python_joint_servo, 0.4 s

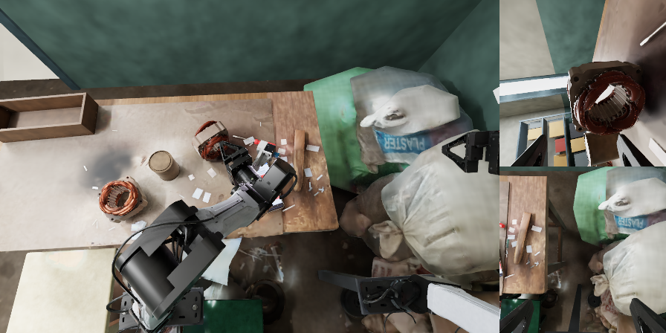R joints -12 77 98 -83 -7 -11, 280 -347 321, 48 2 -88, 2 -100 -2, 95. L joints -47 117 61 3 -75 41, 392 132 105, 81 55 -20, -19 -7 -98, 69. Camera 113 78 727, 35 -2 -94, -5 -100 0
right.servo_j([-0.203, 1.341, 1.704, -1.448, -0.115, -0.191])
right.gripper.move(0.095)
left.servo_j([-0.817, 2.047, 1.064, 0.060, -1.314, 0.708])
left.gripper.move(0.069)

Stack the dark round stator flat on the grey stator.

left.servo_j([-0.818, 2.050, 1.067, 0.085, -1.332, 0.708])
left.gripper.move(0.070)
